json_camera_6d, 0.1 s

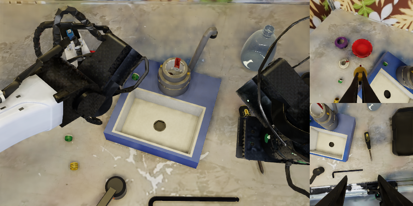R 187 68 531, 3 15 99, 100 8 -4, 65. L -142 -51 641, -25 -24 94, 93 -34 16, 8. Camera 696, 0 -48 -88
{"right": {"position": [0.187, 0.068, 0.531], "rotation": [0.080, -0.986, 0.145, 0.996, 0.075, -0.039], "gripper": 0.065}, "left": {"position": [-0.142, -0.051, 0.641], "rotation": [-0.279, -0.911, -0.304, 0.927, -0.338, 0.162], "gripper": 0.008}}

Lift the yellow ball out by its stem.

{"right": {"position": [0.187, 0.068, 0.531], "rotation": [0.080, -0.986, 0.147, 0.996, 0.075, -0.040], "gripper": 0.066}, "left": {"position": [-0.179, -0.031, 0.651], "rotation": [-0.352, -0.875, -0.333, 0.862, -0.442, 0.249], "gripper": 0.000}}
